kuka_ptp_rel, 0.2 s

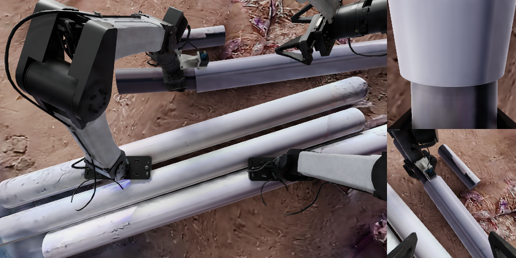R joints -10 85 77 -68 -39 -67, 314 -195 303, 30 59 -75, 89 -47 -1, 93. L joints -25 114 67 -38 12 54, 309 72 66, -2 -22 -98, -98 -18 6, 84. Camera 18 32 687, 18 -2 -98, 1 -100 2

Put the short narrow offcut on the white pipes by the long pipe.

R: GRIP(94.5)
L: PTP_REL {A1 -0.12, A2 1.46, A3 -1.90, A4 5.17, A5 2.12, A6 -0.77}
L: GRIP(43.8)
